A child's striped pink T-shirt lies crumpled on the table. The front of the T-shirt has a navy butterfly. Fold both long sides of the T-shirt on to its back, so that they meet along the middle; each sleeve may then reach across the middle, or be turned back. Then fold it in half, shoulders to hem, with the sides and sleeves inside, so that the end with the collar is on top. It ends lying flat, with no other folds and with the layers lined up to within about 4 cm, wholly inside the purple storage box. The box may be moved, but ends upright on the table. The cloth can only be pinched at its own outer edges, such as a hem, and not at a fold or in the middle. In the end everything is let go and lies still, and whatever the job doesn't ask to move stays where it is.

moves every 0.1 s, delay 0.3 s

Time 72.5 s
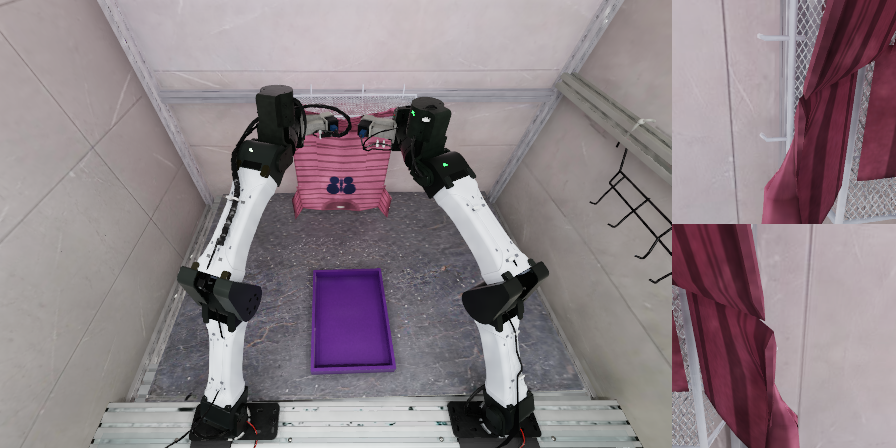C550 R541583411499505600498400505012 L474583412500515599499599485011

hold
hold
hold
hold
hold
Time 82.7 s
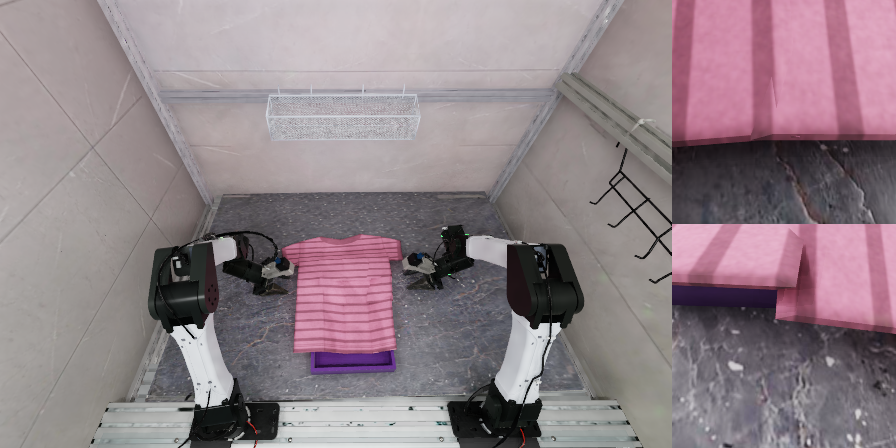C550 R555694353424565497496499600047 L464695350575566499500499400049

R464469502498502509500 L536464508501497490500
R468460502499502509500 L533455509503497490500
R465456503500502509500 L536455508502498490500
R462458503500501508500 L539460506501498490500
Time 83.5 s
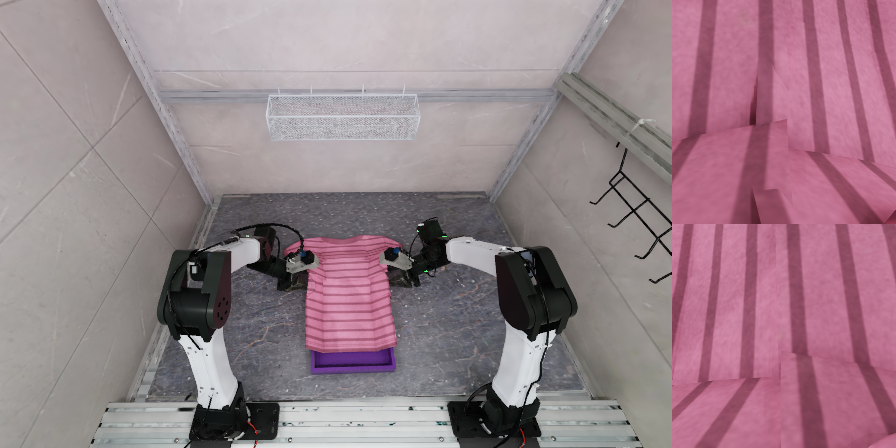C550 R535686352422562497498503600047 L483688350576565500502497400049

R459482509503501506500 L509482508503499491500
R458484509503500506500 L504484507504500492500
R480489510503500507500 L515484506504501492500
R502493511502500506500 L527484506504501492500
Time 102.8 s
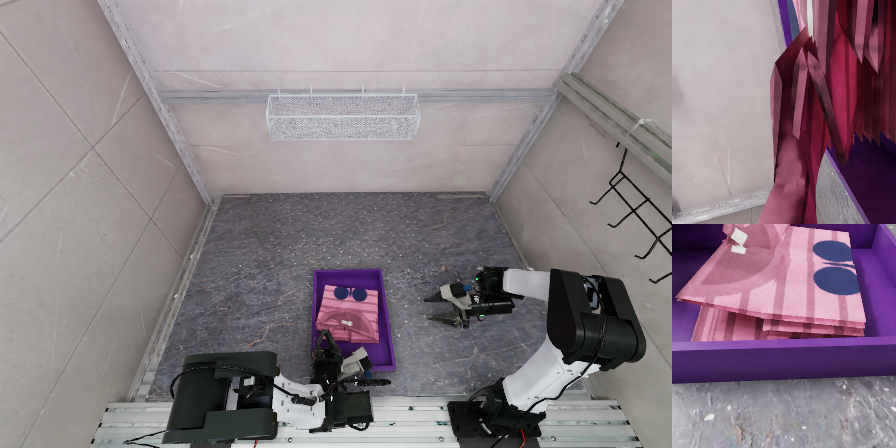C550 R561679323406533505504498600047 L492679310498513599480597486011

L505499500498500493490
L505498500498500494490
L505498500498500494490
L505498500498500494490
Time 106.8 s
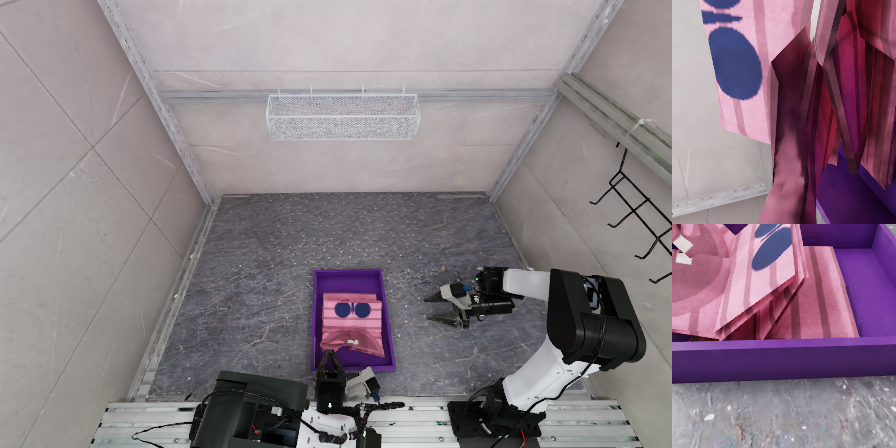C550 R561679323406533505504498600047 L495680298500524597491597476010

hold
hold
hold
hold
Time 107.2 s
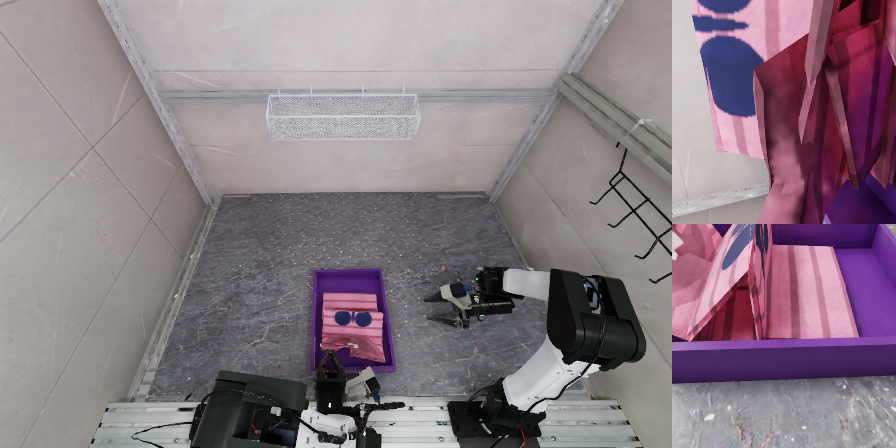C550 R561679323406533505504498600047 L495680298500524597491597476010

hold
hold
hold
hold
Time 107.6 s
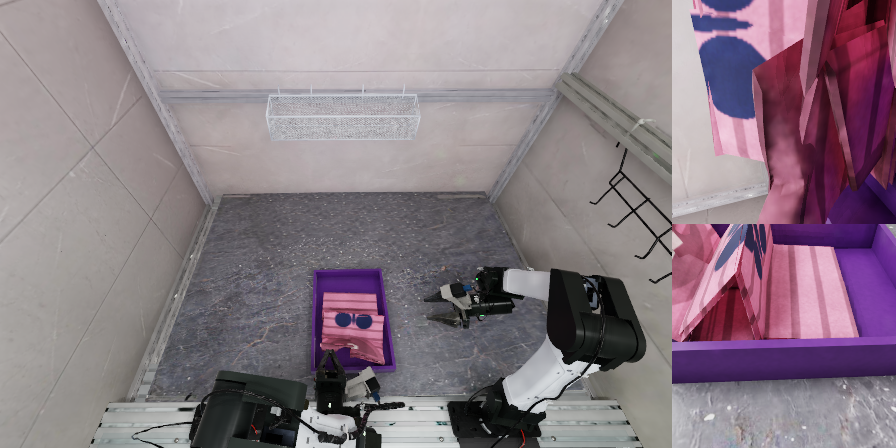C550 R561679323406533505504498600047 L495680298500524597491597476010

hold
hold
hold
hold
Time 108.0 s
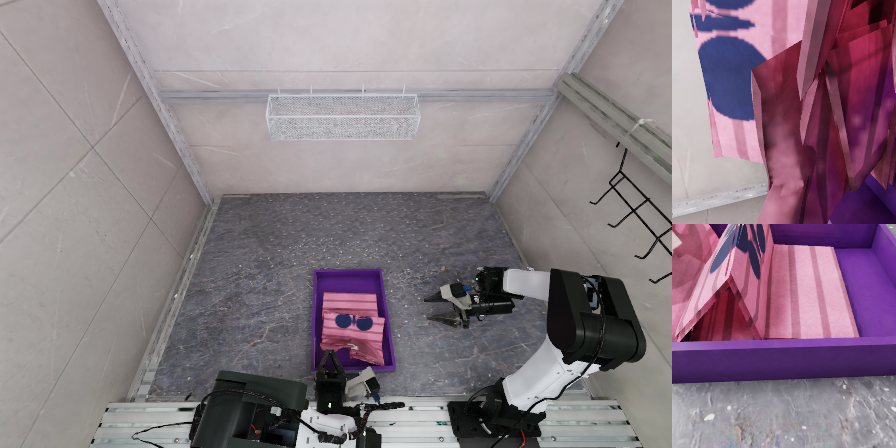C550 R561679323406533505504498600047 L495680298500524597491597476010

hold
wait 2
L498484494494500500491
L498468487489500500490
L497455482484500500491
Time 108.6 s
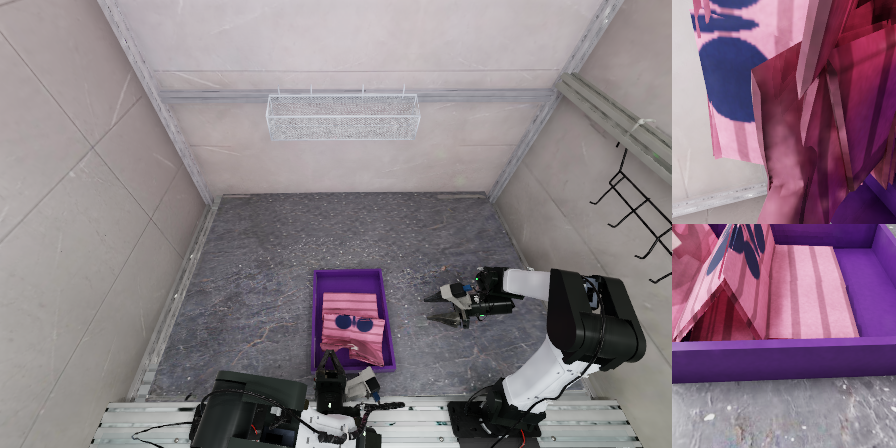C550 R561679323406533505504498600047 L495680298500524597491597476010

L495453480482500503491
L489460481480501509491
L486466482480501512491
L486470483479502512491
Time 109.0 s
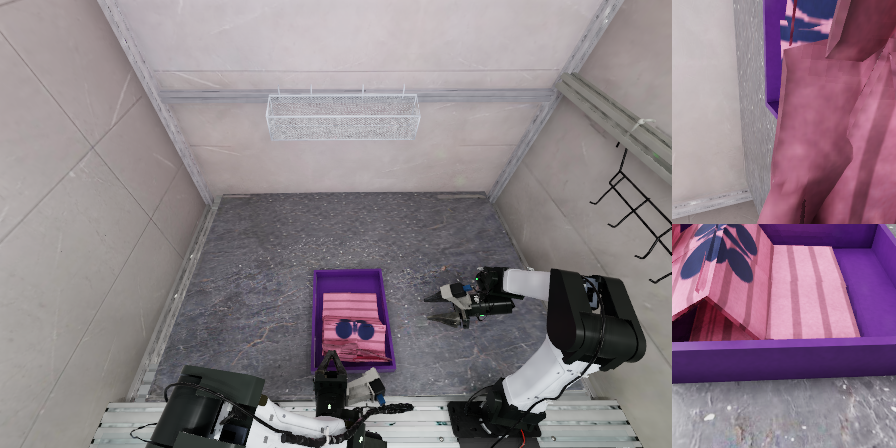C550 R561679323406533505504498600047 L497669294504533594500594467010

L488473483478502511491
L489475483478503510491
L490476482478503509491
L491486487484503508491
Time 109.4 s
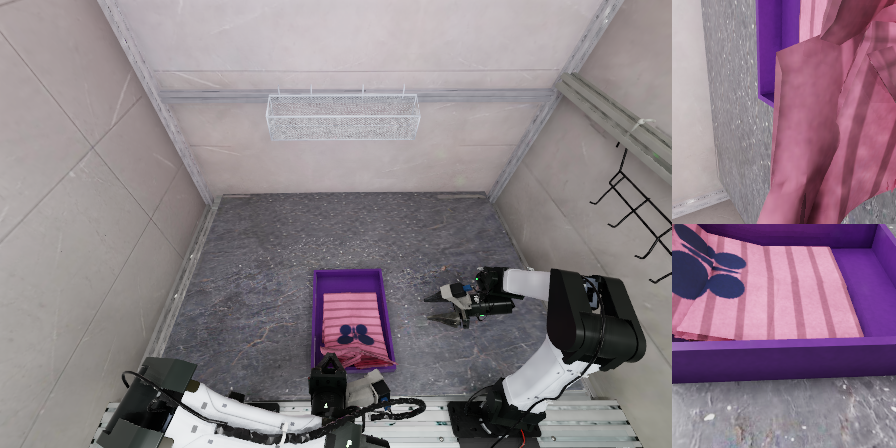C550 R561679323406533505504498600047 L497656289505551586499586449010

L492495492490502507491
L493503497494501507491
L496504498496501506491
L498503499497501504491
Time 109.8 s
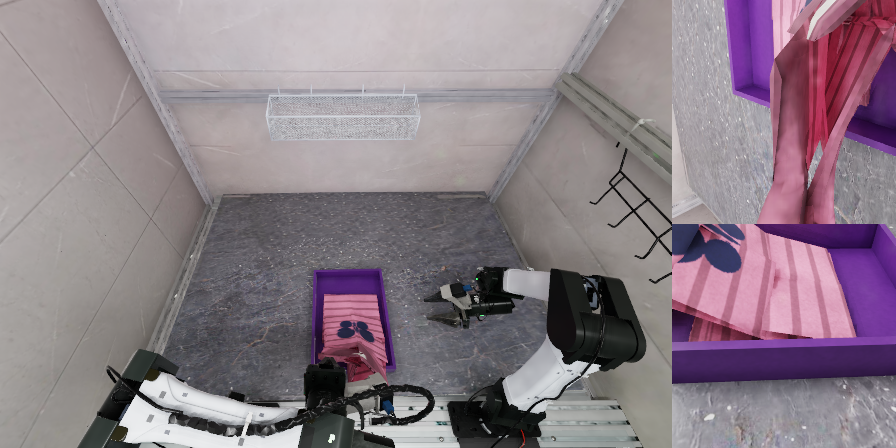C550 R561679323406533505504498600047 L496647284506565576496576435010

L499502500498501503491
hold
hold
hold
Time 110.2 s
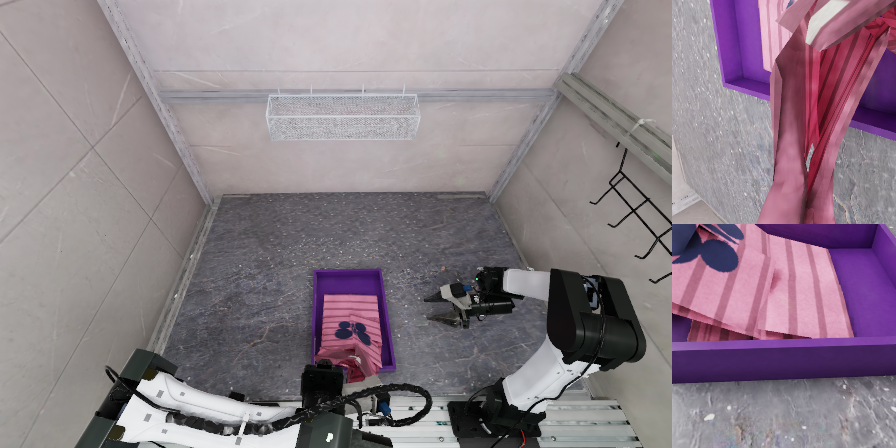C550 R561679323406533505504498600047 L494648284504568574492574433010

hold
hold
hold
hold
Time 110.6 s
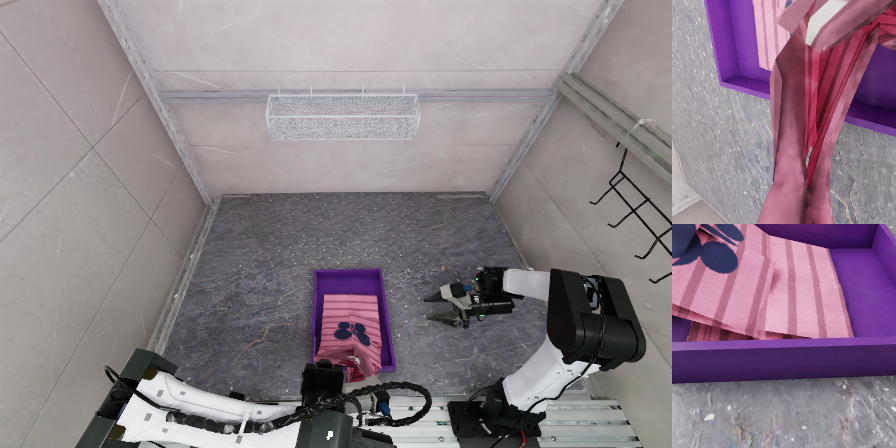C550 R561679323406533505504498600047 L494648284503568573490573432010

hold
L501502491496500499506
L501505482492501498500
L501490501497501498500
L499474524503500499500
L498460544508499500500
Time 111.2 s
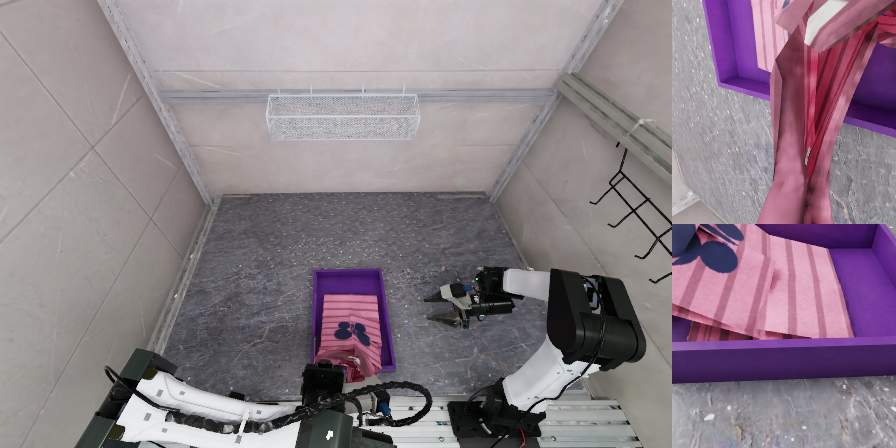C550 R561679323406533505504498600047 L494648283503570572491572431010

L497451554511500501500
L498450556513502503500
L500450556513503504500
L502458552511504503500
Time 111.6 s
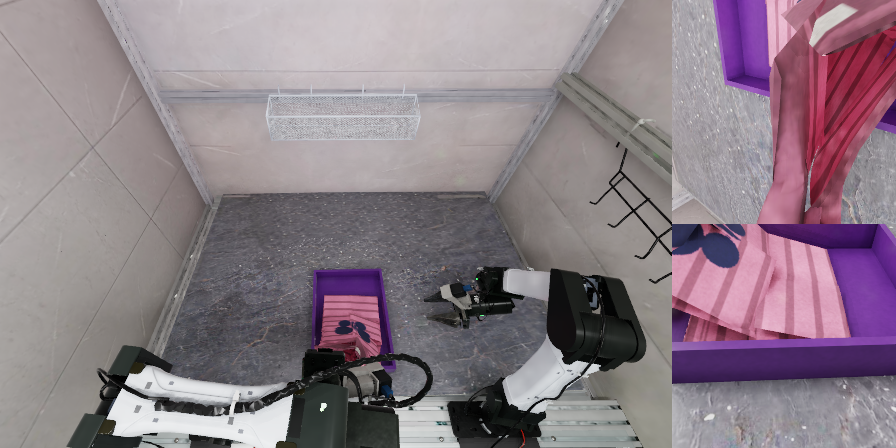C550 R561679323406533505504498600047 L494642290502571571495571430010

L505464548510505502500
L506470544509505502500
L508472544509505500500
L509473545509504499500
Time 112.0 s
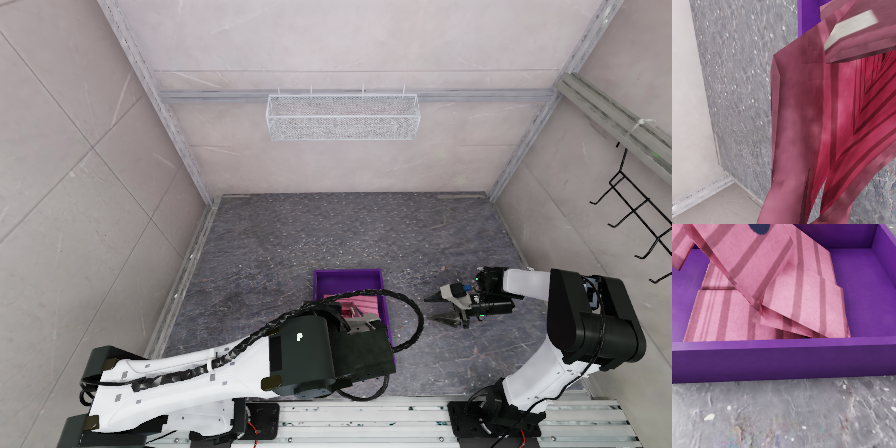C550 R561679323406533505504498600047 L492629307498565576494575435010

L511476546508504498500
L513482533506504497500
L515485534506505497500
L516486537505505496500
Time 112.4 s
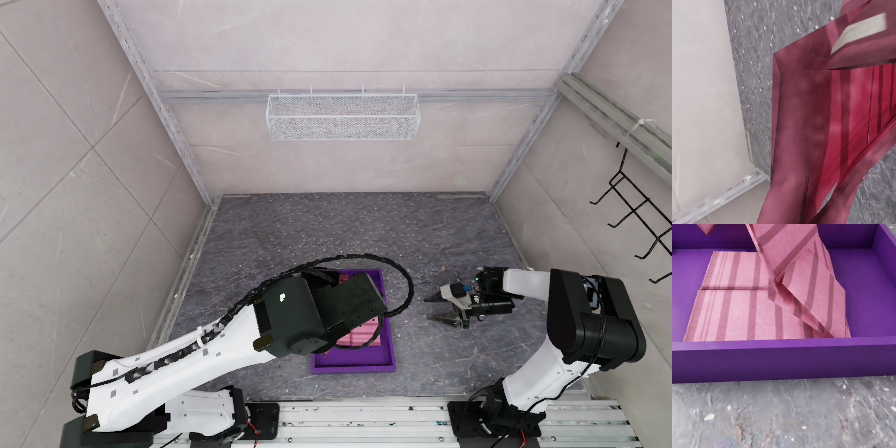C550 R561679323406533505504498600047 L491623320496561579491578439010

L515484545506504495500
L515485536506503495500
L517487536506504494500
L516488539505504494500
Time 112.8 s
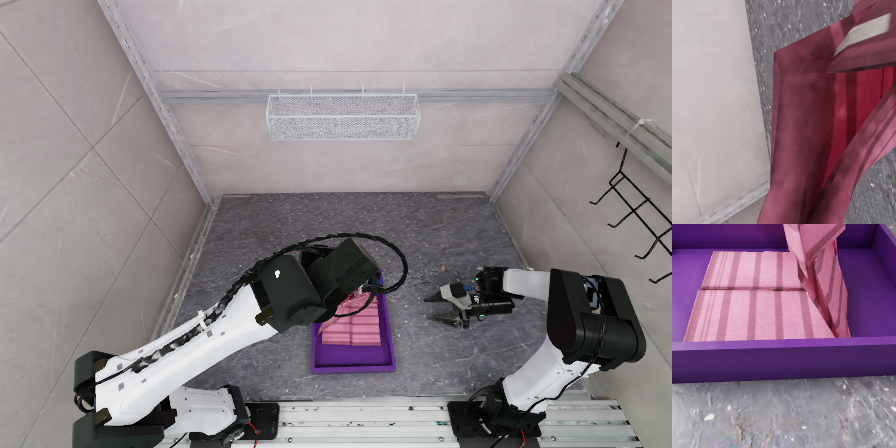C550 R561679323406533505504498600047 L491620331496560580489579440010

L515488548506503494500
L514493551506503494500
L517498550506504493500
L517498543507505493500
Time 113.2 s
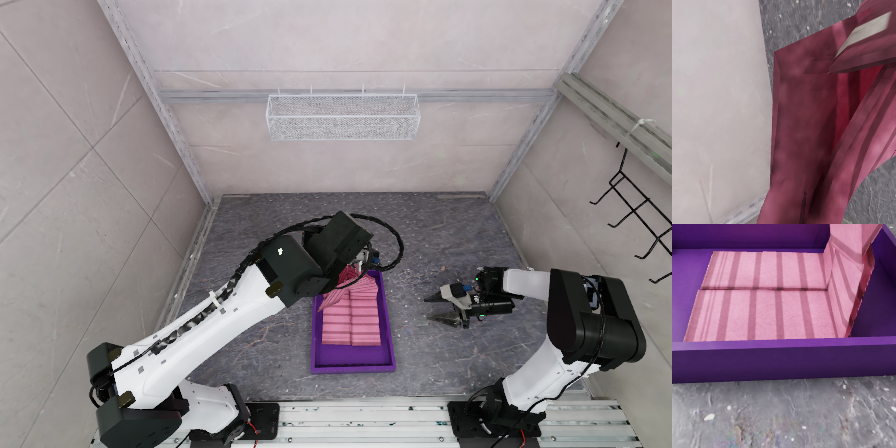C550 R561679323406533505504498600047 L491620342495559581488580441010

L518505538507504493500
L519512533508504492500
L518524523507503493500
L516534515506503494500
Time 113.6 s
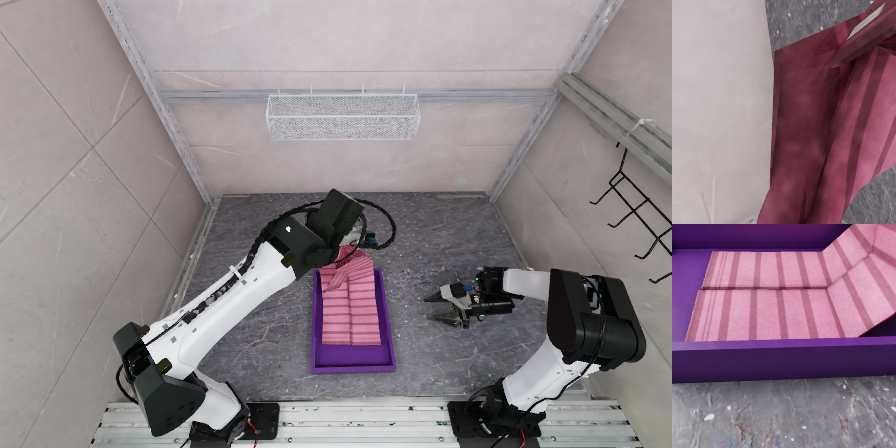C550 R561679323406533505504498600047 L491623355495560580487579440010

L516530499508503494500
L515522488511502493500
L514508476514501491500
L513492468517500489500
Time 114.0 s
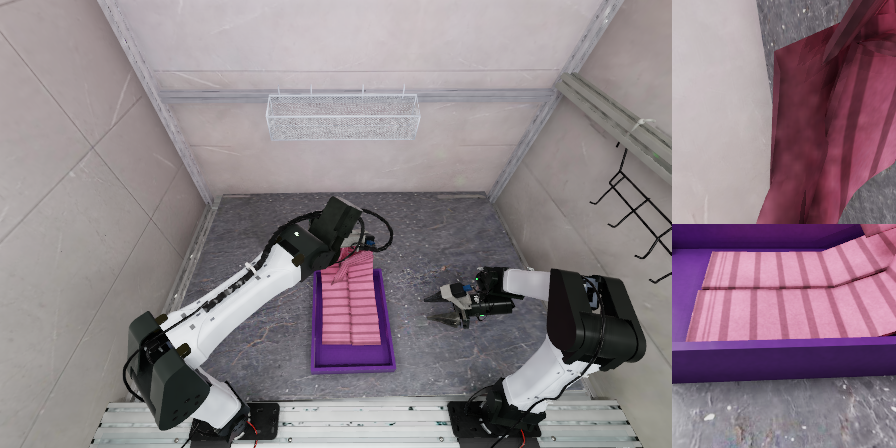C550 R561679323406533505504498600047 L493637359495560580486578440010

L511484471518499488500
L507488471517497489500
L505495470515496490500
L504500465514496491500
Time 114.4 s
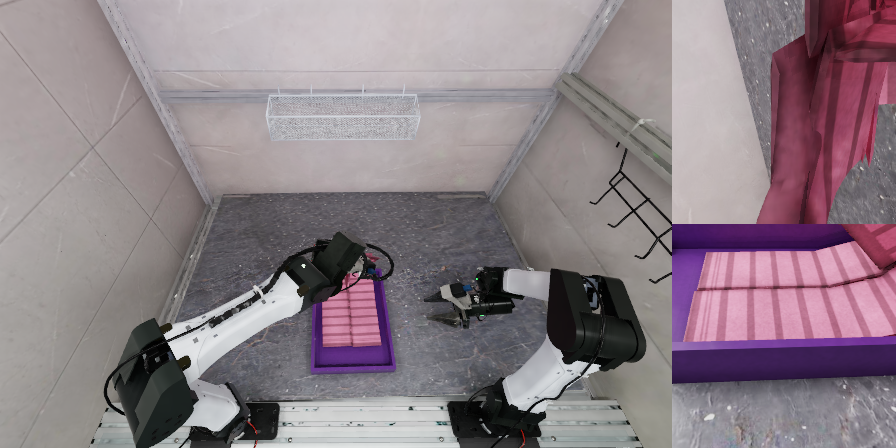C550 R561679323406533505504498600047 L495645350498557582481580444010

L503496477512496490500
L502497477512495490500
L502500475513495489500
L502507466513496490500
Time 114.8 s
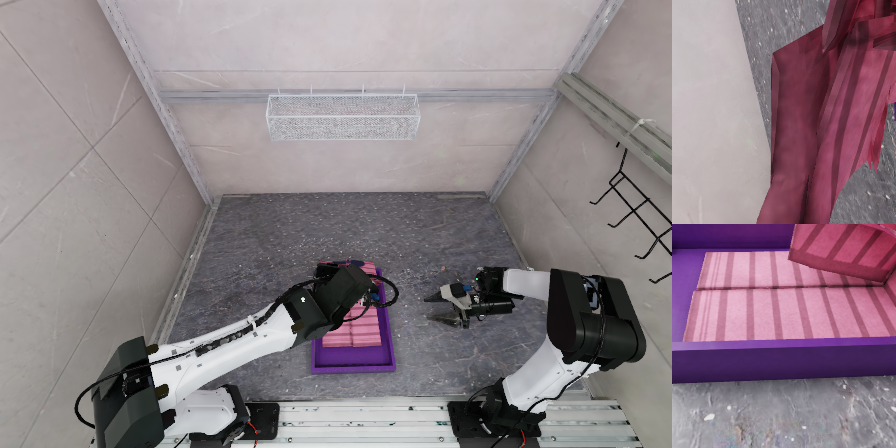C550 R561679323406533505504498600047 L496648338500550587481585451010

L502503476510496490500
L501504479510495490500
L500508477511495490500
L500518469511496492500
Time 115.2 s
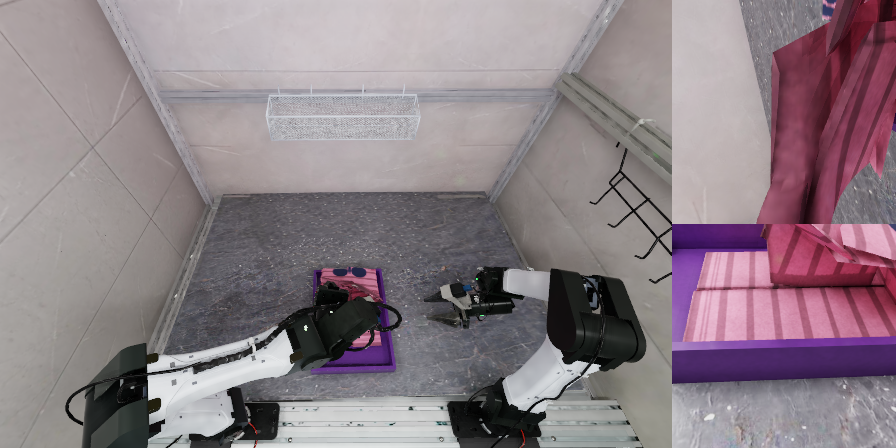C550 R561679323406533505504498600047 L497652328501544590480588457010

L500523467511496492500
L499525470510495492500
L497526472510494493500
L495529474510495493500
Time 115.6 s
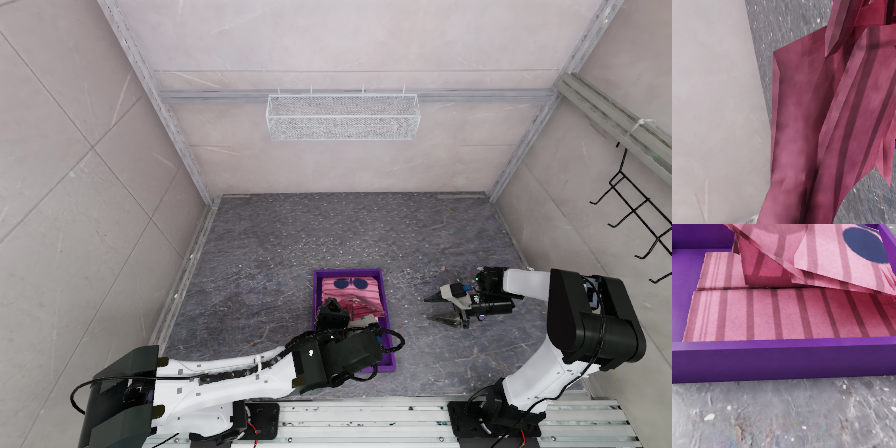C550 R561679323406533505504498600047 L498657320502538593483591463010

L494528477510495493500
L493525480509496493500
L493515487508496494500
L494510490508497493500
